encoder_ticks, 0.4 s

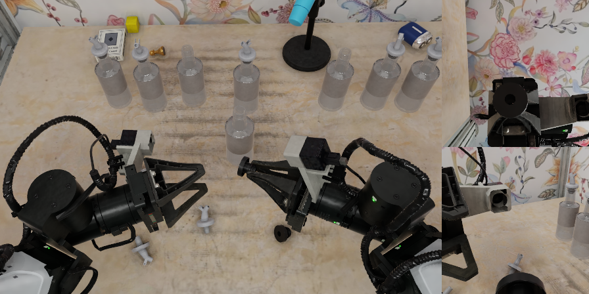R joints 32 83 23 59 -33 0, 268 -21 188, 40 91 -2, 91 -40 0, 12. L joints -24 75 17 58 44 -89, 249 63 192, 37 -93 0, -2 -1 100, 56. Camera -8 0 705, 52 5 -85, 3 -100 -4
2417,2991,2314,2714,1667,2044,12,1777,2900,2240,2708,2550,1036,56

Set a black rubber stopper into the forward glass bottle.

2416,2989,2317,2719,1666,2046,0,1777,2900,2240,2707,2550,1036,56
